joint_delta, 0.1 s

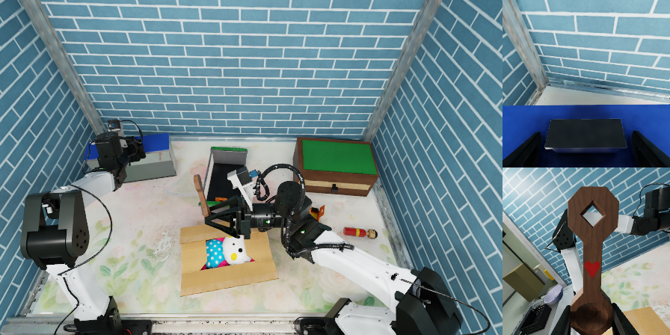R joints 42 69 44 28 -50 34, 183 29 323, -3 100 3, 85 5 -53, 33. L joints 5 108 71 16 -6 -2, 555 367 173, 91 18 -37, 19 -98 0, 84. Camera -132 -48 875, 64 -2 -77, -1 -100 2

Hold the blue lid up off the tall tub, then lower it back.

R500500500500500500467 L501507508515506501501
